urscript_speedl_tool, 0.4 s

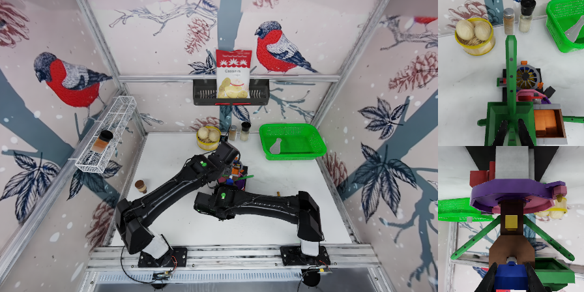R 50 704 373, 19 52 83, -98 1 22, 30. L 19 632 445, 16 70 69, 98 0 -22, 10. Camera 901, 0 76 65, 100 -1 0

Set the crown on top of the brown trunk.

speedl(in_tool([0.000, -0.003, 0.005, 0.02, 0.01, 0.01]), a=5) # right
rq_move(255) # right
speedl(in_tool([0.000, 0.022, 0.000, 0.00, 0.00, 0.00]), a=5) # left
rq_move(255) # left
